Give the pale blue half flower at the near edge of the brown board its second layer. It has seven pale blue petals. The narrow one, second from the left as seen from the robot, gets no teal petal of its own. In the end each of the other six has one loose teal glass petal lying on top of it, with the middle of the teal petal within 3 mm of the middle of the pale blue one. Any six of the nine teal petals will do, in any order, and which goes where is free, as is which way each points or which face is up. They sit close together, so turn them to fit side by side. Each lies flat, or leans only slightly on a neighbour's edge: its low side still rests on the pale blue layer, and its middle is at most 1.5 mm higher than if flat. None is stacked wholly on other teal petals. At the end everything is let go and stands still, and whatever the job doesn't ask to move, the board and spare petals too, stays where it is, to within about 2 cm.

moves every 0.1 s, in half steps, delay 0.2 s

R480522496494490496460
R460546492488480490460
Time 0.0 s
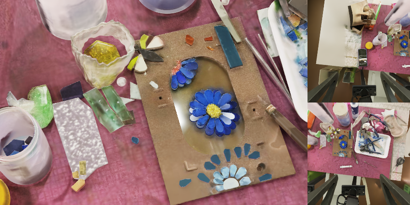C567 R564624309485590541593499536085 L436622263484588545594500535094

R456554492486476488476
R454564494486474488500
R458566498490476486500
R454572494490474484500
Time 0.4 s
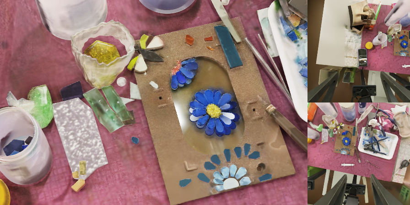C567 R557631307483593533589500545052 L436622263484588545594500535094

R466552500494480488500
R468554502494480488500
R468560502492478488500
R458576496488472484500
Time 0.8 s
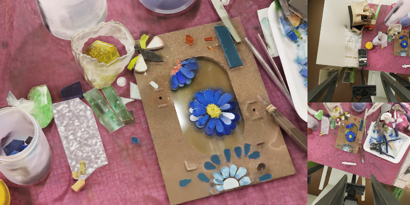C567 R551640306485595526584499555052 L436622263484588545594500535094

R468560498490478488500
R470560500492480488500
R470564500492478488500
R464580496490472484500
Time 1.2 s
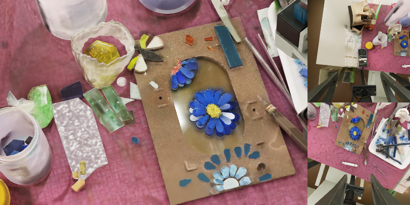C567 R544650305487597518577499564052 L436622263484588545594500535094

R474564496490478486500
R476564498492478488500
R476566500492476488500
R472582496488472486500
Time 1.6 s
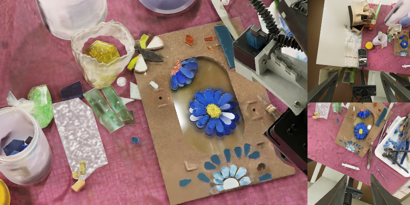C567 R539660305490599512570499572052 L436622263484588545594500535094

R480568496490476486500
R484560496490476486500
R488550496490474488500
R488552494488474486500
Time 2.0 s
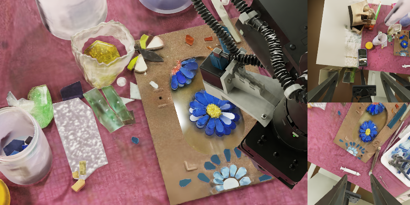C567 R534670305493600505562500579052 L436622263484588545594500535094

R492548492488476486500
R496532492492480490500
R498524494496476492500
R500520494498474494500
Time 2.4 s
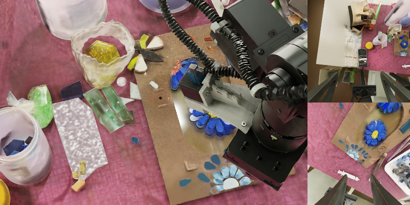C567 R532678306497600501553501585052 L436622263484588545594500535094

R500526492496470492500
R502528488496472492500
R504530486494472492500
R504528484494474492500
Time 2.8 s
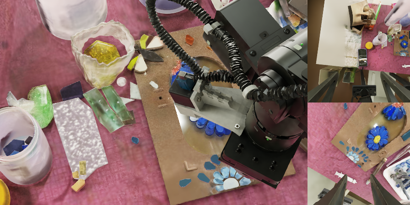C567 R530680306496600502543500590052 L436622263484588545594500535094

R504526486494476492500
R504524486494478492500
R508520484494484492500
R508516484494488492500
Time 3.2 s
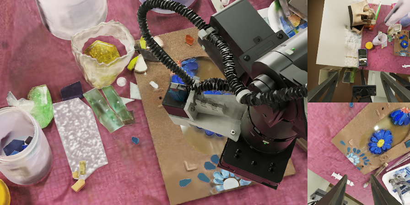C567 R530681307496600502536500593052 L436622263484588545594500535094

R510514484494490492500
R510514484494492492500
R510514484494494492500
R510512484494496492500
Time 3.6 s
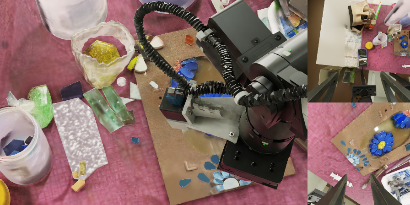C567 R530682307496600502533499594052 L436622263484588545594500535094

R508508488494498494500
R508502490
R506500492
R506500492
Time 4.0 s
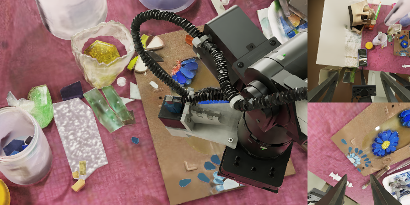C567 R530684306498600501531500595052 L436622263484588545594500535094

R506500494
R504500496
hold
hold
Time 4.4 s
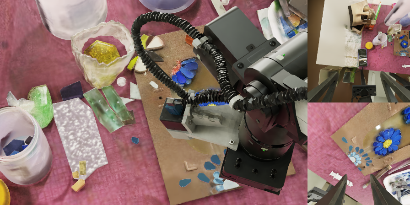C567 R531684305499600499531501595052 L436622263484588545594500535094

hold
hold
hold
R508502500502484500464
R516506500502470498464
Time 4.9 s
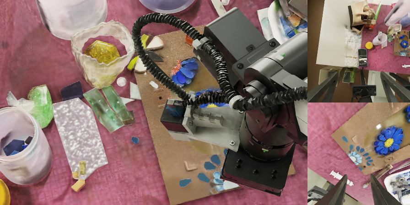C567 R531684304500600499531501595052 L436622263484588545594500535094

R532512498502458498482
R540512502504452500500
R540508508506448504500
R532498516510446508500
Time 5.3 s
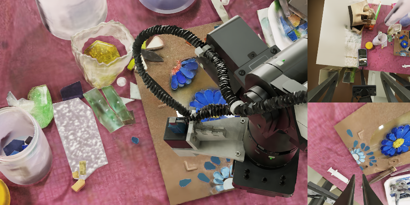C567 R536688301504600493512506599016 L436622263484588545594500535094

R508500522514446510500
R492504524514448512500
R486506524514458510500
R484506522512470510500
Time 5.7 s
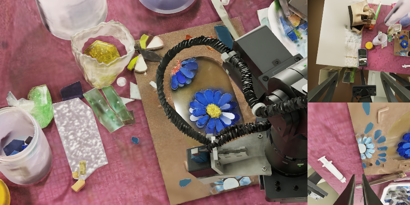C567 R540691301505600494491507599016 L436622263484588545594500535094

R484508520510478508500
R486512518510484506500
R488514514508486506500
R488516512506488504500
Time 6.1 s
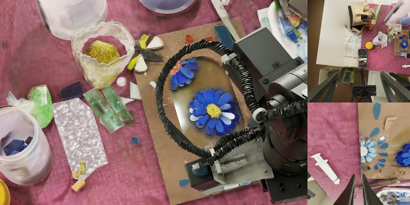C567 R539692303503600497478504598016 L436622263484588545594500535094

R488514512506490504500
R486512512506492504500
R486510510506492504500
R488510508506494504500
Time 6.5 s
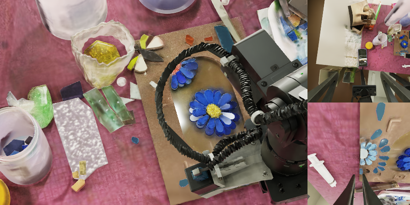C567 R539694303503600497474503596016 L436622263484588545594500535094

R490508508504494504500
R492506508504496504500
R490504508504498504500
R492504508506498504500
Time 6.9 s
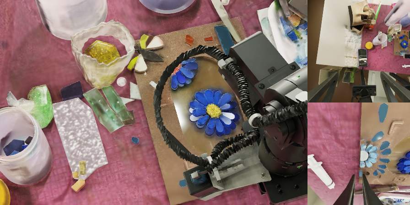C567 R538694303503600497472503596016 L436622263484588545594500535094

R492504510506498504500
R492502508
R492502508
R494502506
